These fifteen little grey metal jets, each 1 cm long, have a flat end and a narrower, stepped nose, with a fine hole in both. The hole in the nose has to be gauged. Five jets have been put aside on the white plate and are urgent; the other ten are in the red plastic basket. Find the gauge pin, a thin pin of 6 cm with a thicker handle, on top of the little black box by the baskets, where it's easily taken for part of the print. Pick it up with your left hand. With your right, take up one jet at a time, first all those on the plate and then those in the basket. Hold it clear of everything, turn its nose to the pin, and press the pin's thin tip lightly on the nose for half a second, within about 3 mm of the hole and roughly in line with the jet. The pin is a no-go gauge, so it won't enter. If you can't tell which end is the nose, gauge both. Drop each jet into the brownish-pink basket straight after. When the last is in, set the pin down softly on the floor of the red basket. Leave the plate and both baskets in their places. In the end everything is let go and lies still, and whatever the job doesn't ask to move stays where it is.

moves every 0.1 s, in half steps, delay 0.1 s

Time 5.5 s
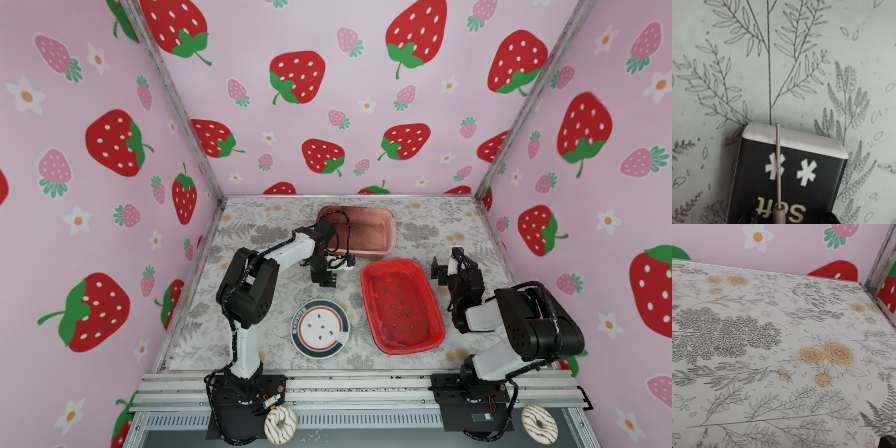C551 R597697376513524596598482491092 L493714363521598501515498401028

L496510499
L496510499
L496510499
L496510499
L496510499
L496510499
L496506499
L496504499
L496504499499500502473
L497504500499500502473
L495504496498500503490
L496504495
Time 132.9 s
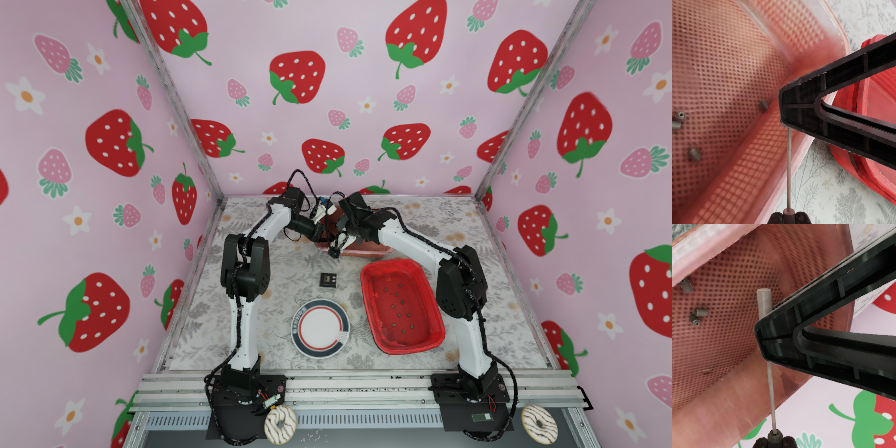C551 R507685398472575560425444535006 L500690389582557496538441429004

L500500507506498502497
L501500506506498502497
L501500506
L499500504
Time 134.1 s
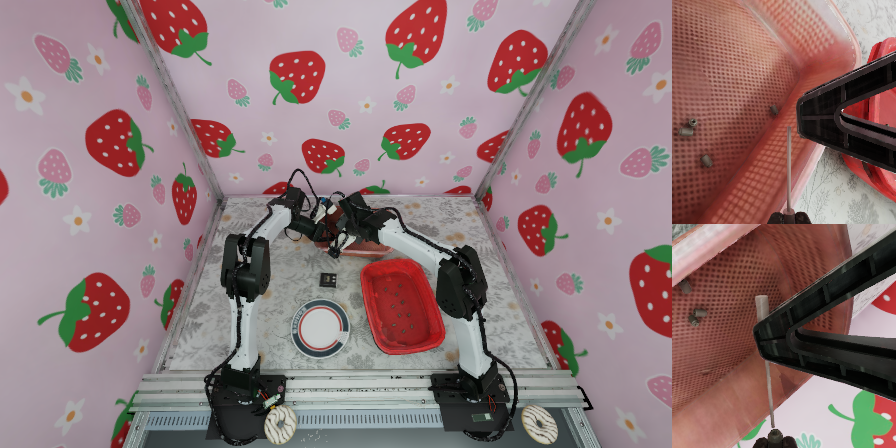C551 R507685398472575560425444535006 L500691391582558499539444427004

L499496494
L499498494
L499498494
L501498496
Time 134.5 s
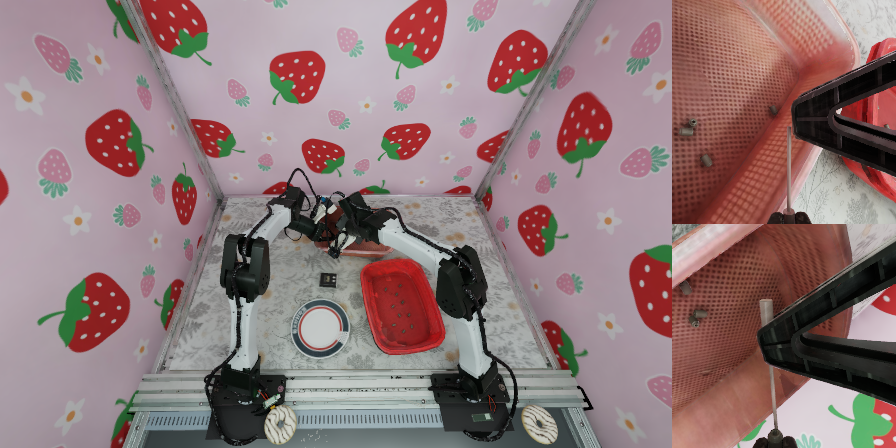C551 R507685398472575560425444535006 L500691391581558499539444427004

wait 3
L496502499
L493506500
L490510497
L485512494
L488508493
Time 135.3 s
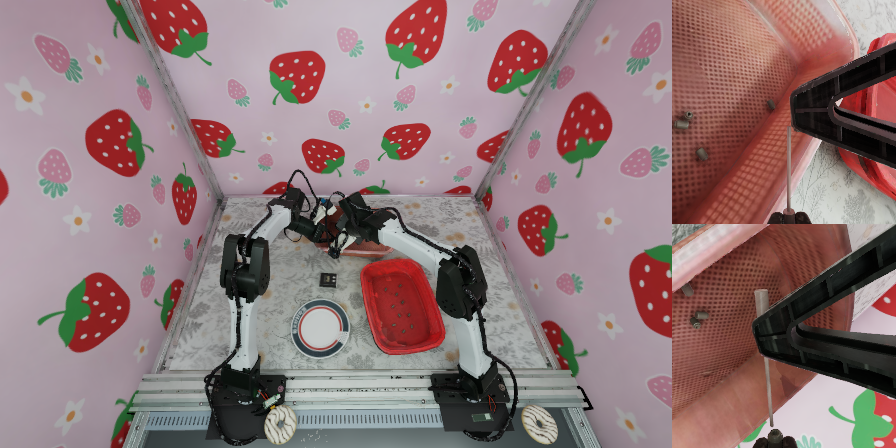C551 R507685397472575560425444535006 L500692389581559498540443428004

L489504494
L491494496494500498497
L489490494483498499497
L490490497483496499497
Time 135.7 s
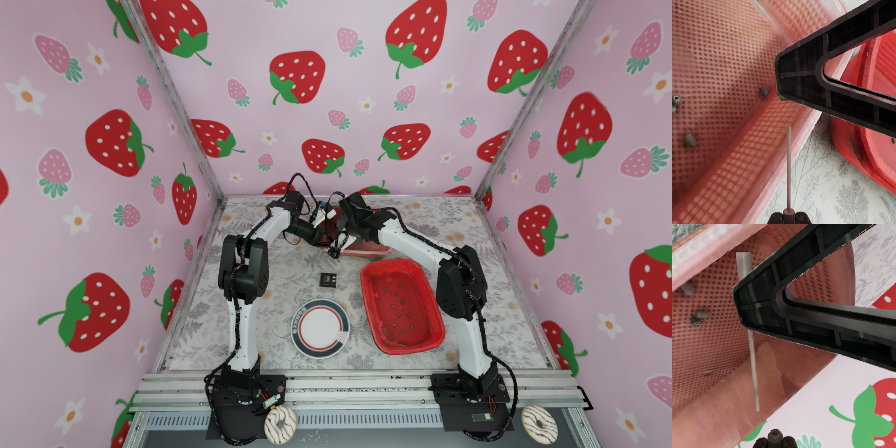C551 R507685398472575560425444535006 L499692386580559495539441430004

L491496506488496499497
L491508506490496497497
L493510510492496497497
L493508512495496496497
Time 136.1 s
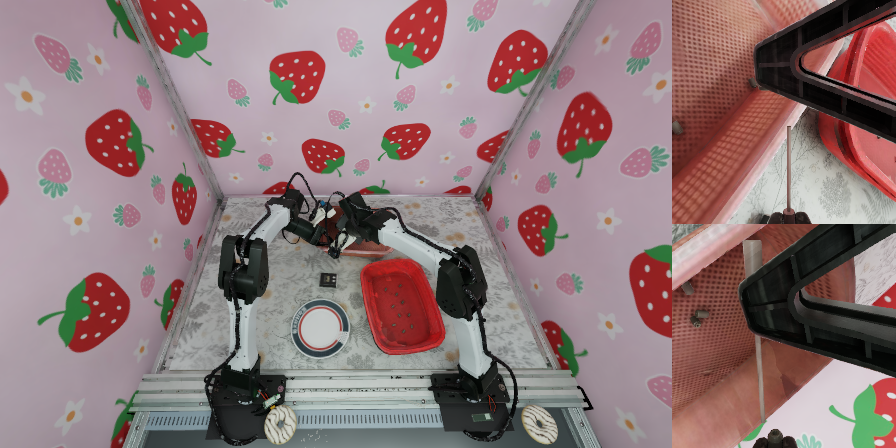C551 R507685398472575560425444535006 L499690384580560493540438433004

L494508515
L494508515
L496508515
L500510510
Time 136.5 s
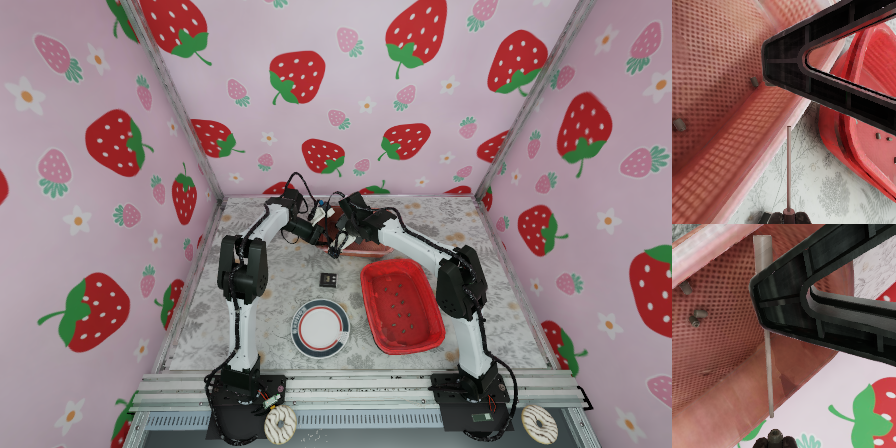C551 R507685398472575560425444535006 L498690385580559494541438433004

L502514507
L503514502
L502510501
hold
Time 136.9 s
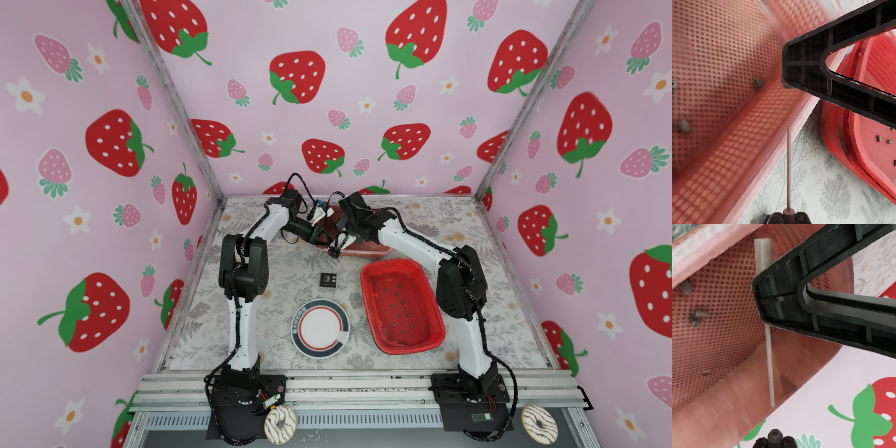C551 R507685398472575560425444535006 L498691386581558493541436435004

hold
hold
hold
hold
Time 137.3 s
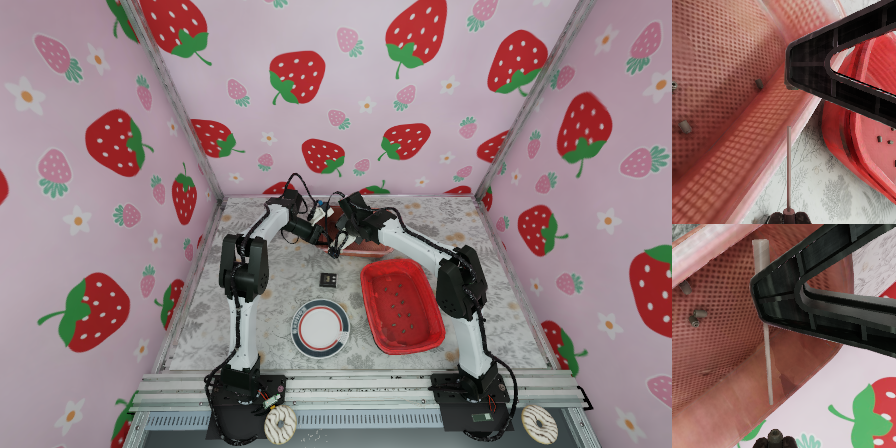C551 R507685398472575560425444535006 L498691386581558493541436435004

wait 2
L505496504504502498497
L510494507508502496497
L512492511511504496497
L513494512512504497496
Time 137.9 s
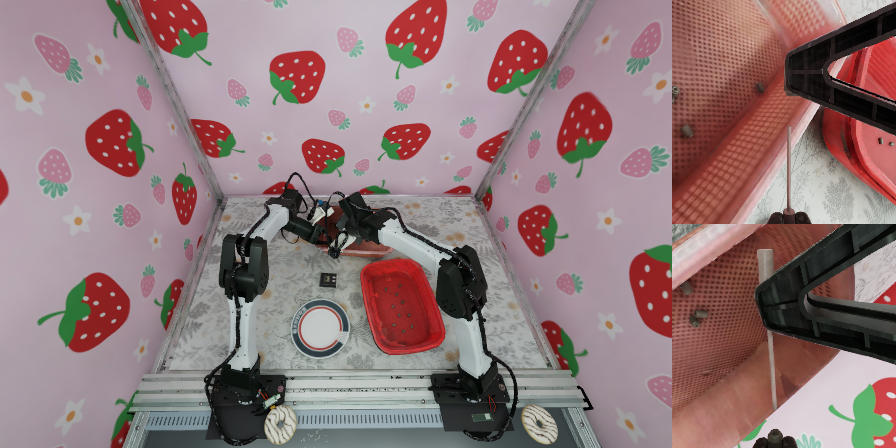C551 R507685398472575560425444535006 L498691387581558494540437433004

L508496509508502499497
L507496508507502498497
L505496504
L503498502
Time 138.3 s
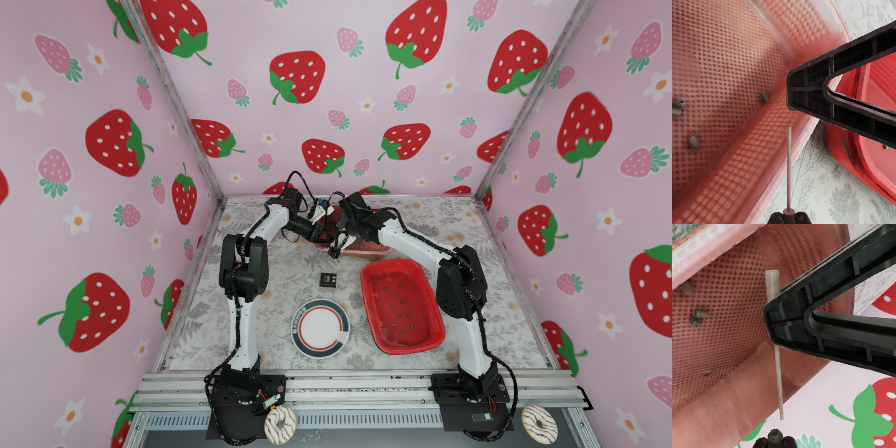C551 R507685398472575560425444535006 L499691388582557496539439432004

L504498501
L504498501
hold
L506500499
L507500498502502501497
L508500496
L506502495
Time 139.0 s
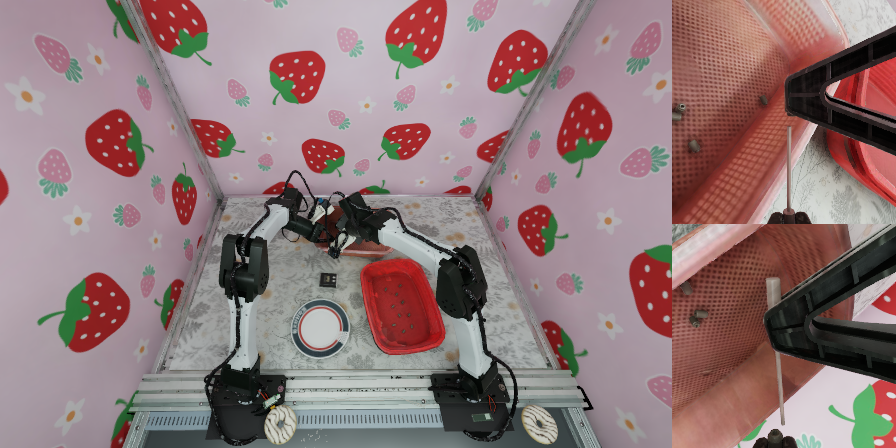C551 R507685398472575560425444535006 L499690388582557496539439431004

L504502498
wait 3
L500502500500502503497
L502502501503502502497
L502502504
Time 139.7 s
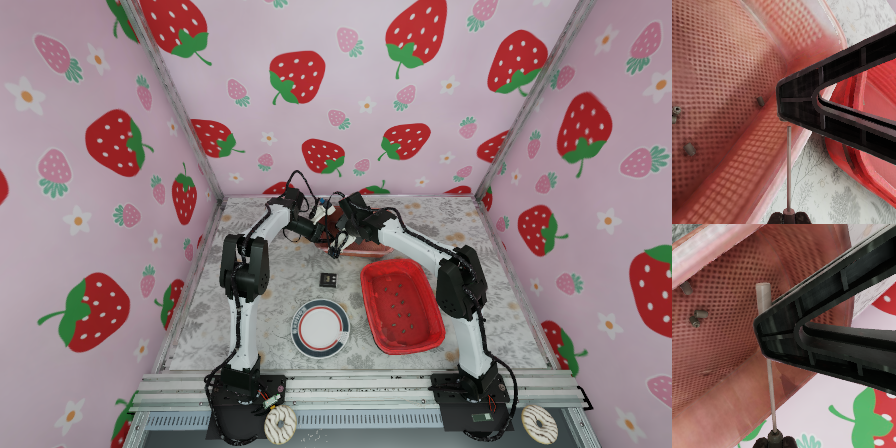C551 R507685398472575560425444535006 L500690388582557496538440430004

L504504505505500504497
L504502508506500502497
L503502512509500502497
L502502511508500503497
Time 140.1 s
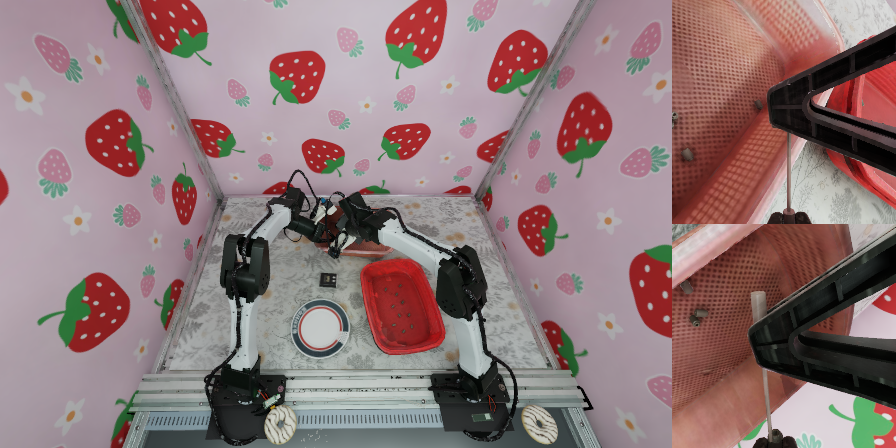C551 R507685398472575560425444535006 L501690388582557496537440429004

L502504511508500503497
L500504510506500502497
L500504510506500502497
L500504510506500502497
L500504510506500502497
L501504508505500504497
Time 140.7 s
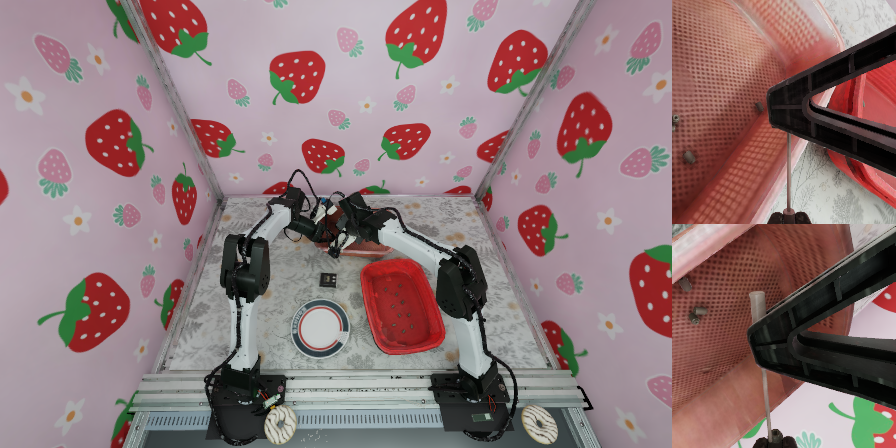C551 R507685398472575561425444535006 L501690389582557496537441428004

L500504507
L498502506
R498502496 L498502506
R498500496 L498502503
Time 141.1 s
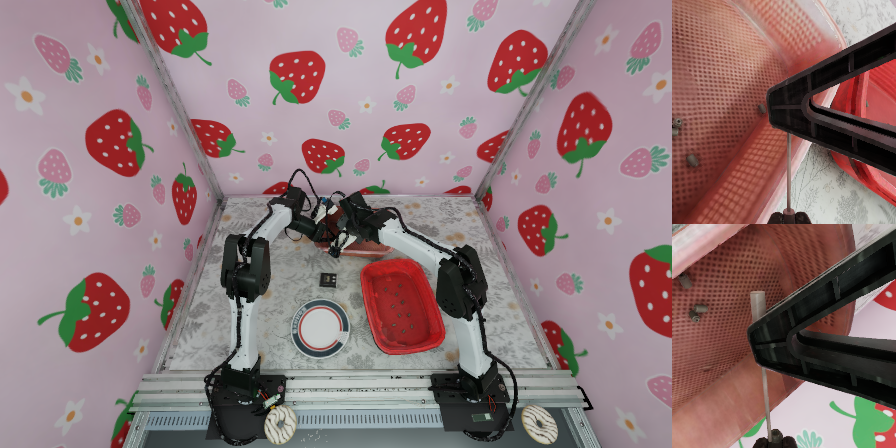C551 R507685398473575561425444535006 L501690389582557497537443427004

R498502496 L498502503
R496502495 L498502503
R498502496
R498500496
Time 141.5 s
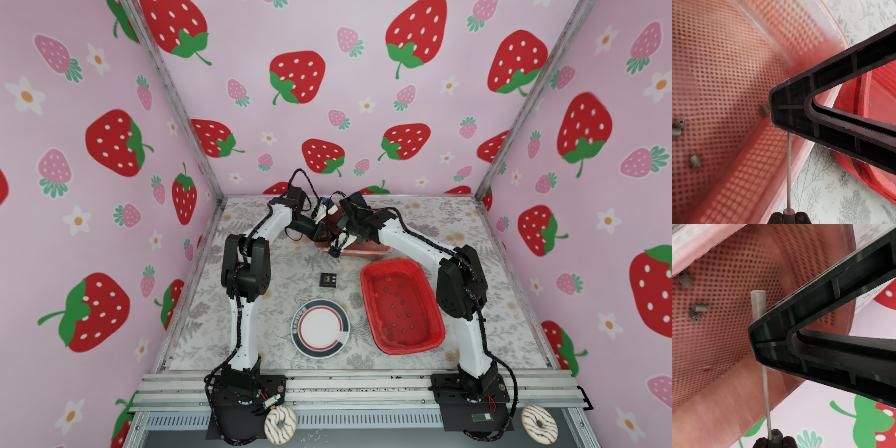C551 R508685398473574561425444535006 L501690389582558497537443427004

R496500495
R498500496
R498500496
R498500496
R498500496
R498500496
R498500496
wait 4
L492500491493498500497
L482502484487496500497
L480504480482496501497
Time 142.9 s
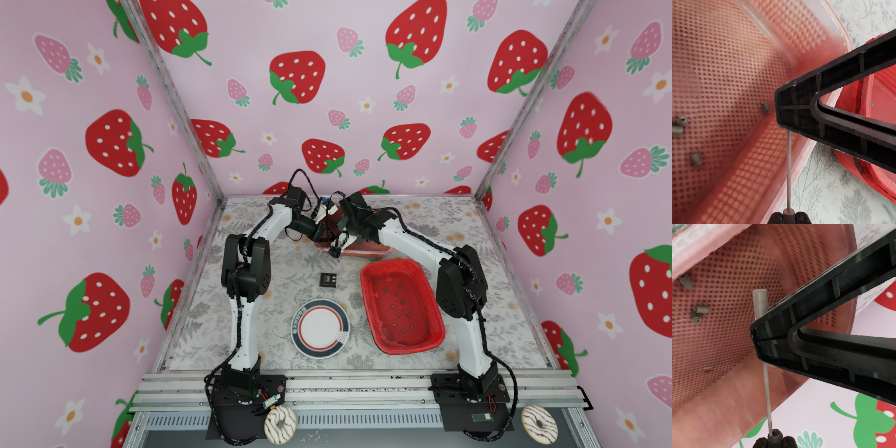C551 R507685398473575560425444535006 L501691389581558497538443428004

L480504477482496501497
R500496503 L480502480484496501497
R505496506 L483502482487496500497
R507496508 L488500483487498500497
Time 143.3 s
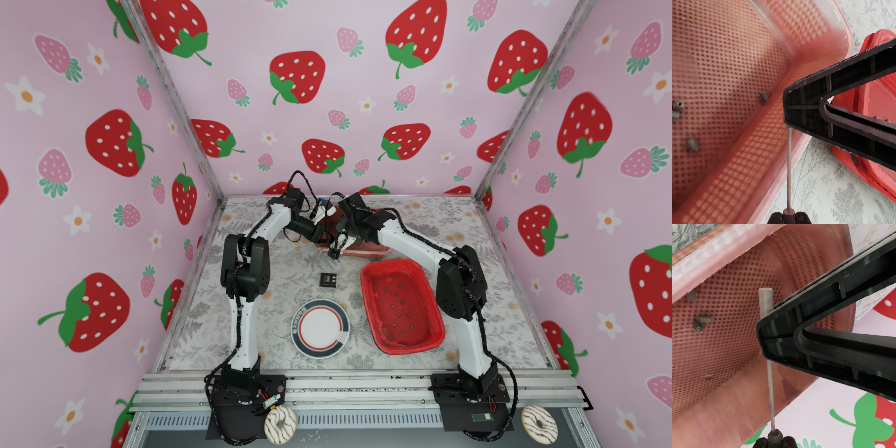C551 R506686397471576559424444535006 L499691388581559495540440431004

R508494509 L491500483490498500497
R507494510 L491500483490500500497
R506492509 L491500483490500500497
R506492509 L491500483490500500497
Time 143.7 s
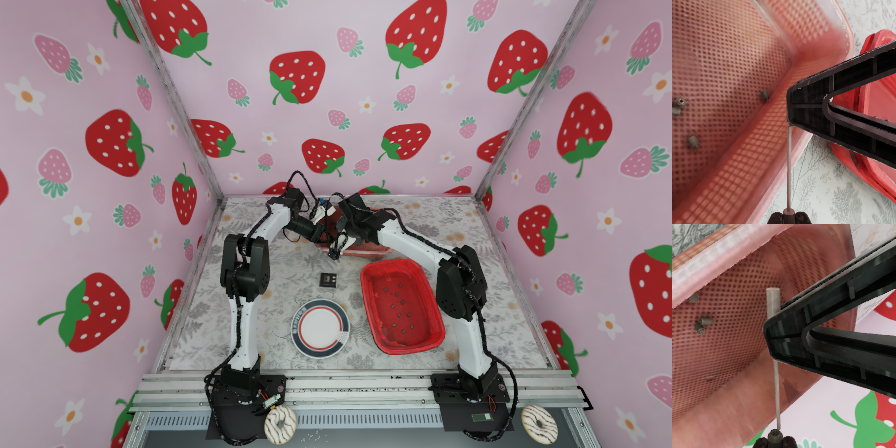C551 R506686397471576559424445535006 L499691388581559495540439432004

R504494508 L494500485493500500497
R504494508 L496500489
R504494508 L500498490
R502494507 L500498493
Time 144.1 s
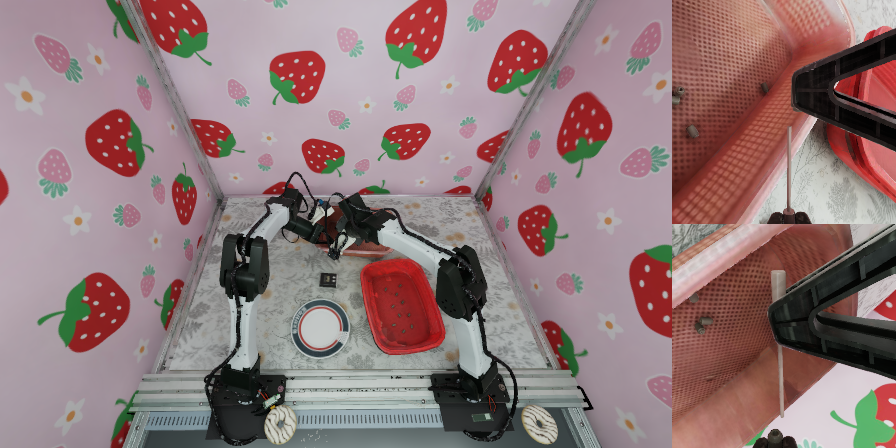C551 R506686397471576559424445535006 L498691387580559494541437434004

R501494506 L500498493
R499494504 L501498496
R499494504 L501496496
R499494504 L501494498
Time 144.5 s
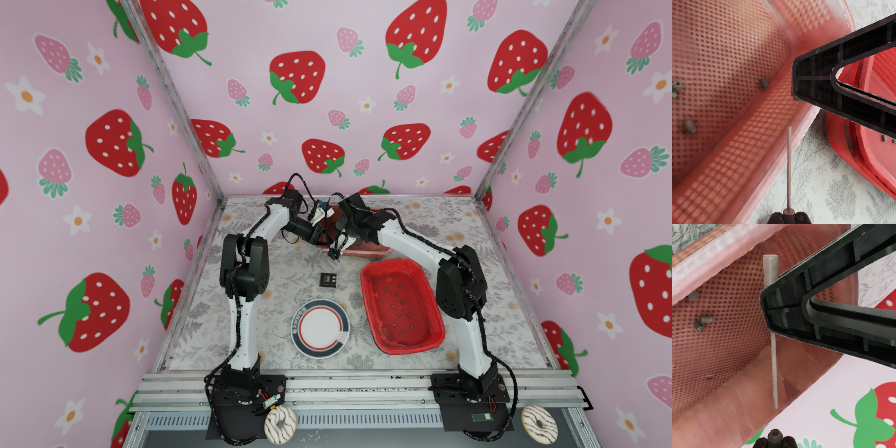C551 R507686397472576559424445535006 L498692386580559493541437434004

R499494502 L503494500
R499496502 L502492501
R499496502 L502492501
L500492500
L500492500
L500494500
L500494500
L500496500
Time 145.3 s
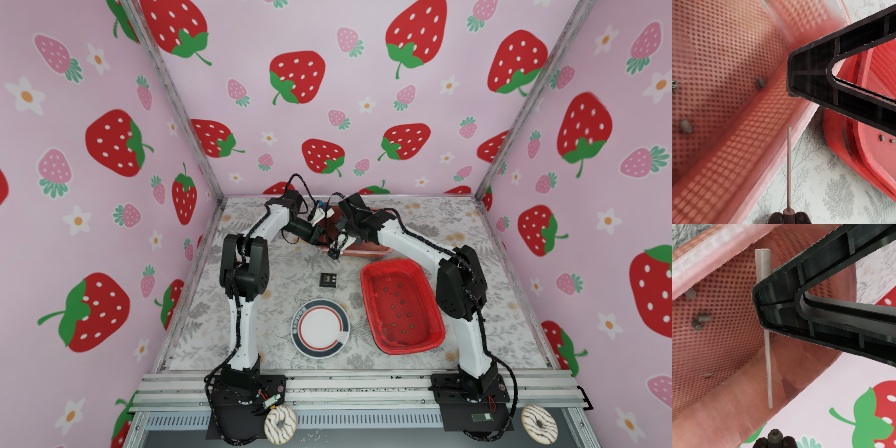C551 R506686397472575559424444535006 L498692386581559493540436434004

hold
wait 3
L502500504503500500497
L507498508504500498497
L507496510507502498497
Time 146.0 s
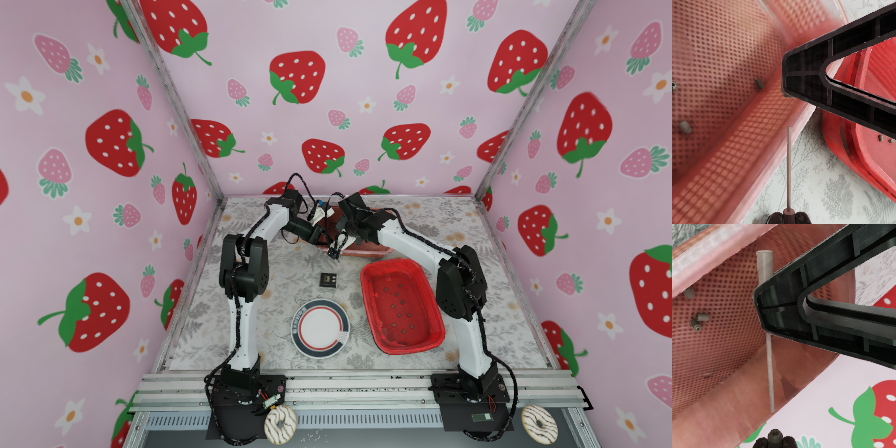C551 R506686397472575560425444534006 L498691386581559493540437434004

L509496512510502497497
L509496512507502498497
L508498509507502498497
L507498508
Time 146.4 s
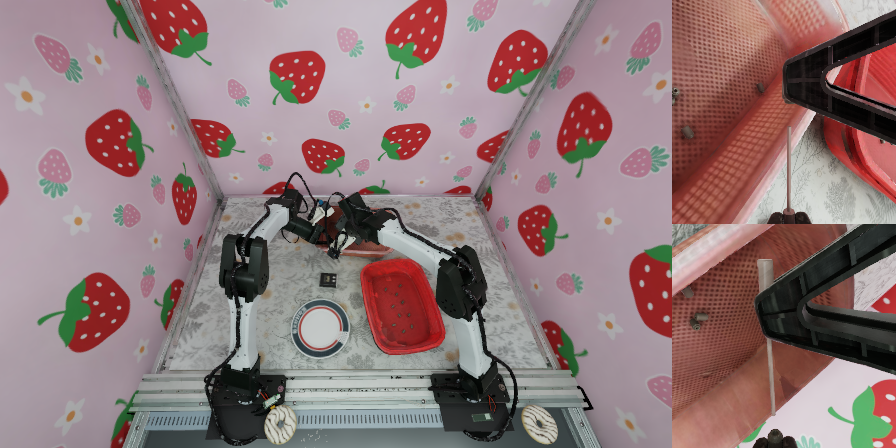C551 R506685397472575560425444534006 L498691387581558494540437433004

L507498508
L508498506
L506500505
L504500505
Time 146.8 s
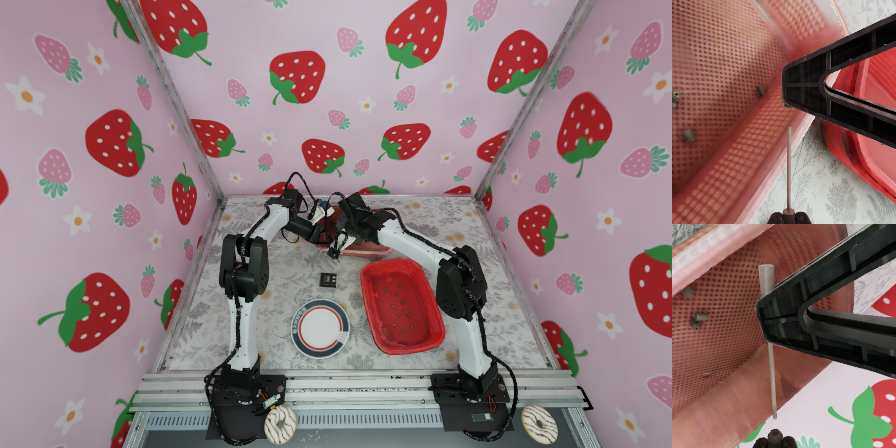C551 R506685397472575560425444534006 L498691387581558494539438432004

L502500504
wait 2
L502500507503500500497
L506500509506500499497
L508498513508500499497
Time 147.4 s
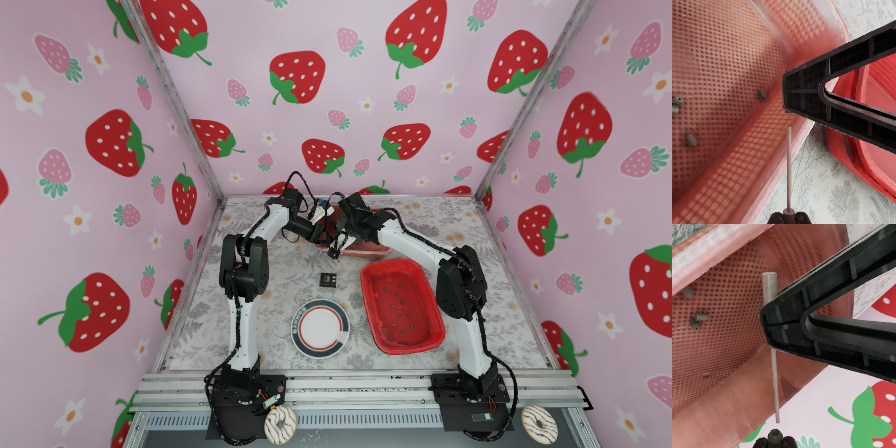C551 R506685397472575560425444534006 L499691388582558495539439431004

L509500512510500500497
L508500509507500500497
L506502505
L506502502
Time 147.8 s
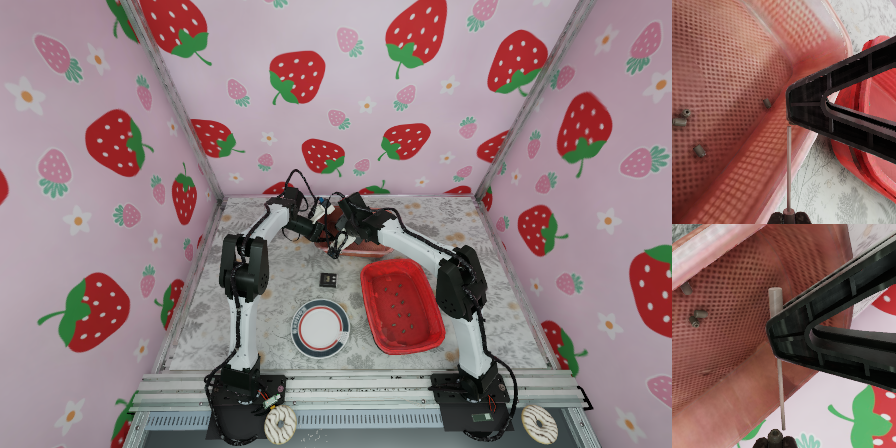C551 R507685398472575560425444535006 L499690389582557497539441429004

L504502501
L504504501
R500502497 L504504501
R500502497 L503504500
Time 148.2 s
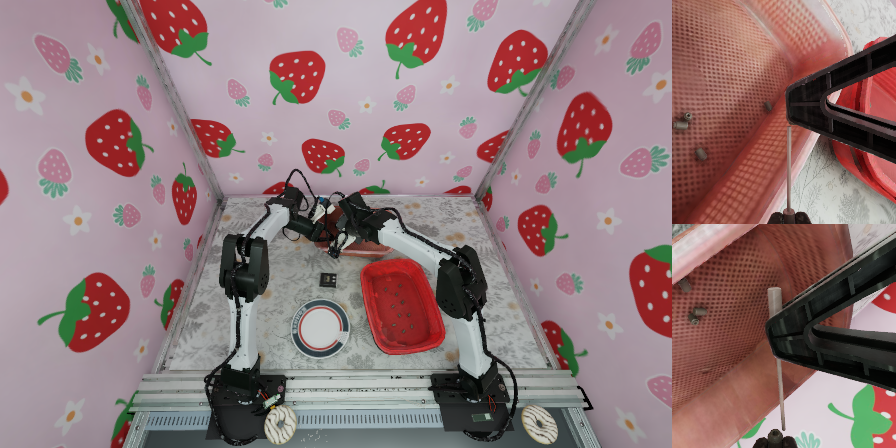C551 R507685398472575561425444535006 L499690390582557498538442428004

R500504497 L501504498
R500504497 L500504497
R498504496 L498504496
R498504496 L498504496
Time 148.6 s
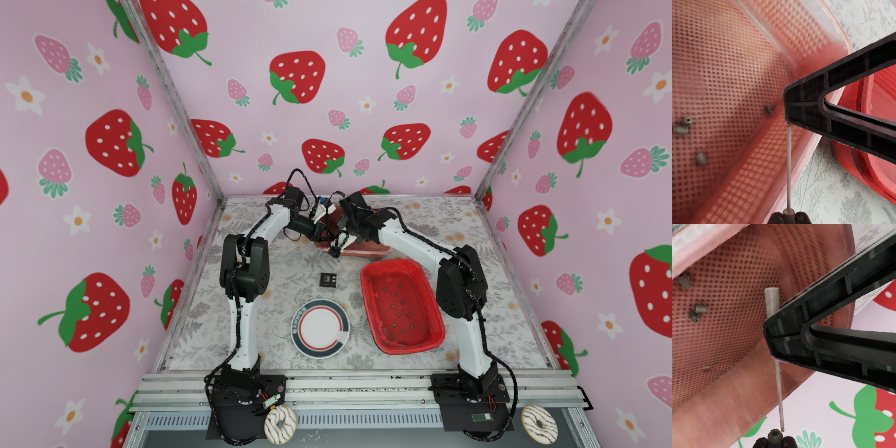C551 R507685398473575561425444535006 L500690390582557498538443428004

R498502496 L497502498
R500502497 L496500499
L496500499
L496500499
L496500499
hold
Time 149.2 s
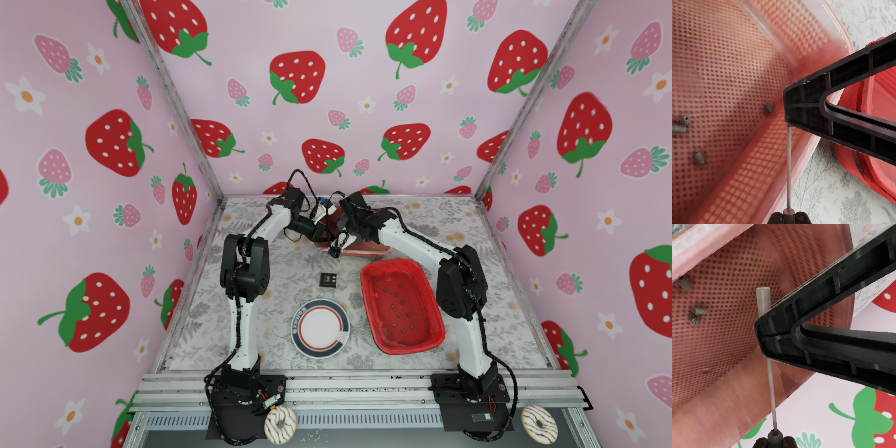C551 R507685398472575560425444535006 L500691390582557498538442428004

hold
hold
hold
L492500491492500501497
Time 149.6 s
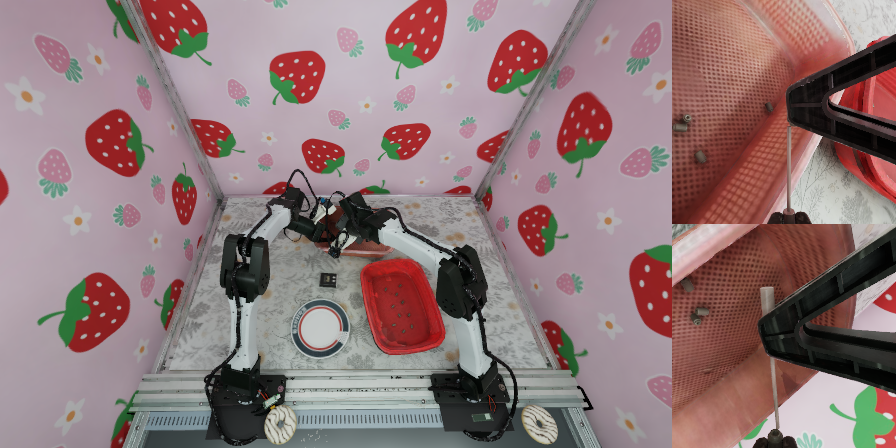C551 R507685398472575560425444535006 L500691390582557498539443428004

L488502483486498502497
L486502482483498502497
L486502485486498502497
L490500490489498502497
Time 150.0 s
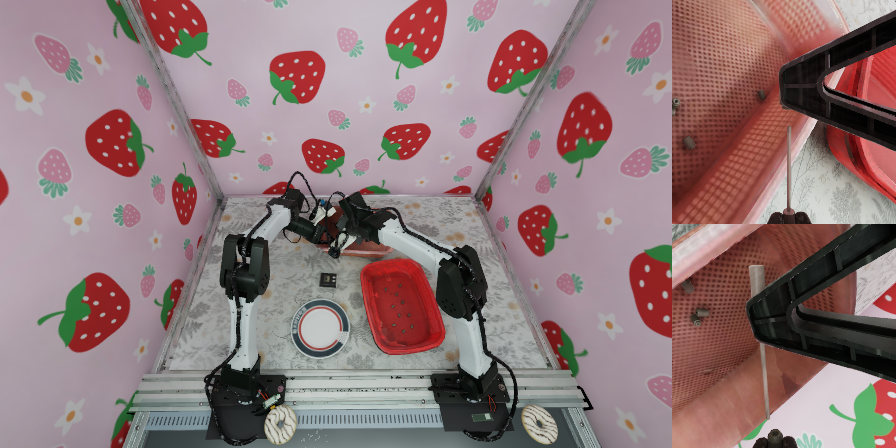C551 R507685398472575560425444535006 L499691387581558494539439432004

L490498497494498501497
L492498501
L492498504
L494496505
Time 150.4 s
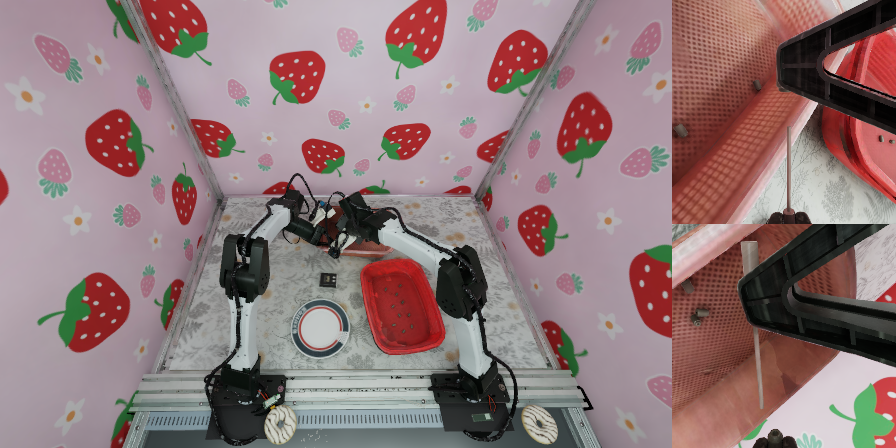C551 R507685398472575560425444535006 L499692386581559493540437434004

L494496505
L495496504
L496496505
L500496503
L500496503
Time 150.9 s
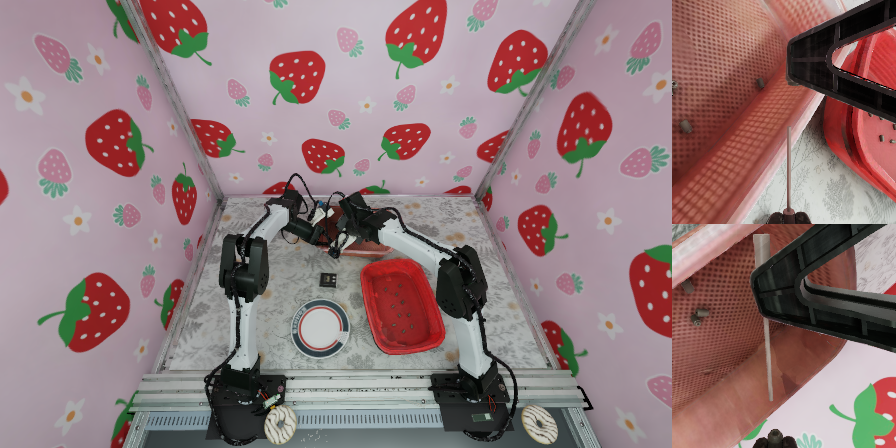C551 R507685398472575560425444535006 L498692386581559493541437434004

L500496503
L500496503
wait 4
L506498505504502498497
L511498508508502496497
L513498512510504497497
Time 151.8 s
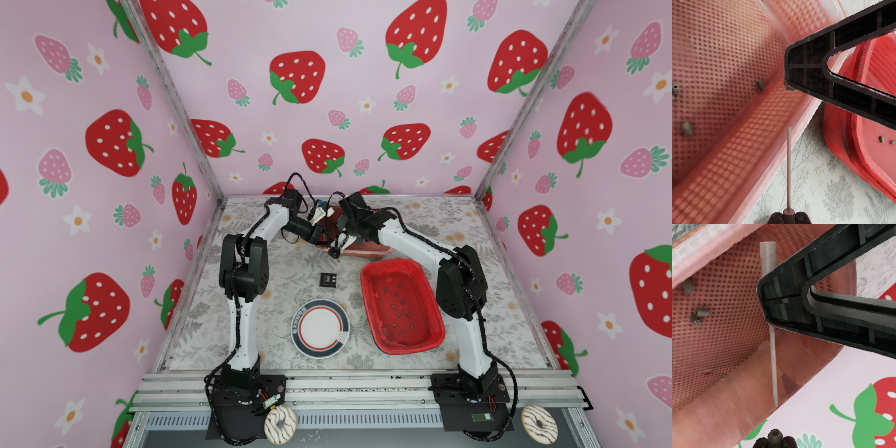C551 R507685398472575560425444535006 L498691386581559494541437434004

L514498511511504496497
L513500510510504497497
L512504507507502498497
L510504503
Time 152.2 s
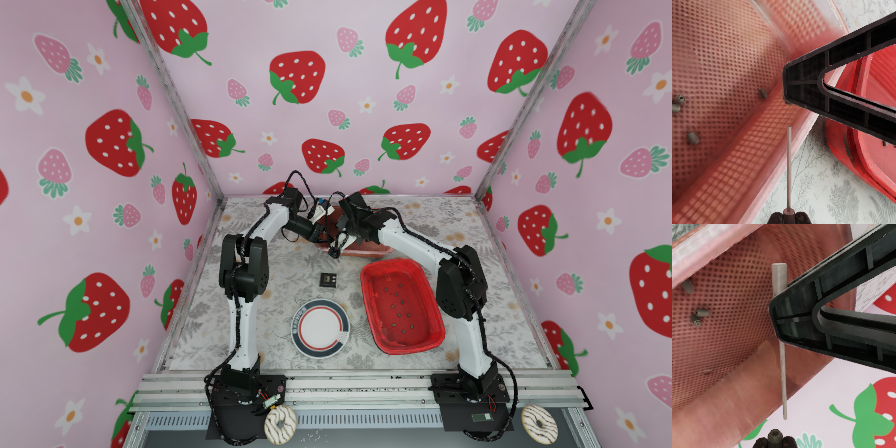C551 R507685398472575560425444535006 L498690388581558495540439432004

L510504503
L510506500
L508506499
L506506499
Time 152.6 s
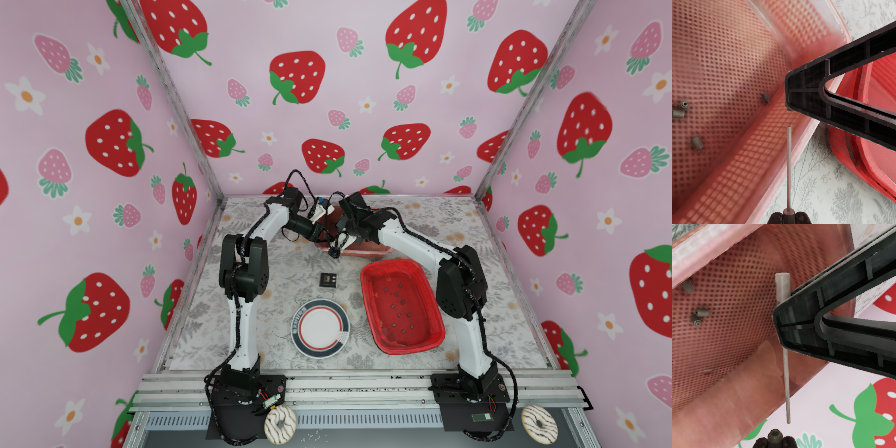C551 R507685398472575560425444535006 L498690389581558497540440430004

L505506496
L505506494
L505506494
L504504495
